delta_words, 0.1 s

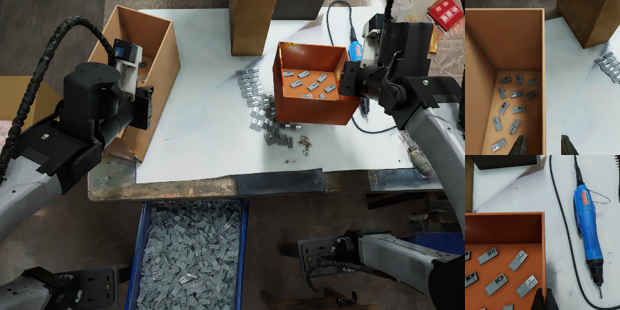R 289 559 349, 2 78 63, 100 1 -5, 3. L -148 549 295, 22 61 76, 96 0 -28, 31. Camera 727, 6 96 28, 100 -6 0

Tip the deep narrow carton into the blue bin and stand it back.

R left 15 up 1 near 39 tipnear 8 cw 2 tipright 2 close 3 L right 1 down 17 near 1 tipnear 1 close 1
